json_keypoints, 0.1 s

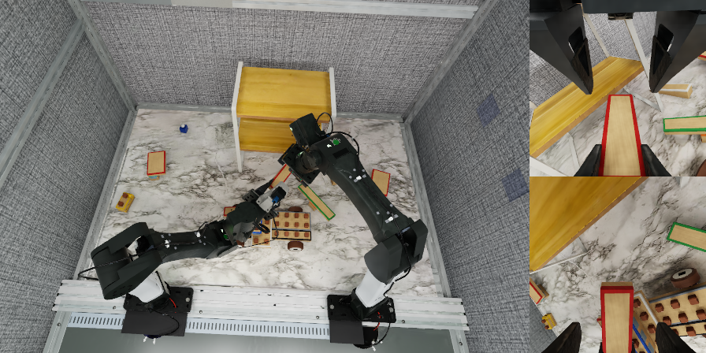R 351 -74 223, 31 28 -91, -51 -76 -41, 62. L 307 -28 195, 86 -50 -15, -51 -75 -43, 31. Camera -91 0 981, 48 0 -88, 4 -100 2
{"right": {"points": [314.4, -107.9, 332.3, 372.0, -43.1, 239.8, 330.2, -105.0, 206.6]}, "left": {"points": [204.7, 31.7, 212.5, 294.5, -46.9, 184.1, 320.4, -8.6, 205.9]}}

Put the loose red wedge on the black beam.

{"right": {"points": [318.4, -106.1, 324.3, 376.5, -40.8, 232.6, 335.2, -101.8, 198.8]}, "left": {"points": [203.7, 32.7, 213.8, 301.5, -34.3, 192.7, 311.6, -19.2, 201.2]}}
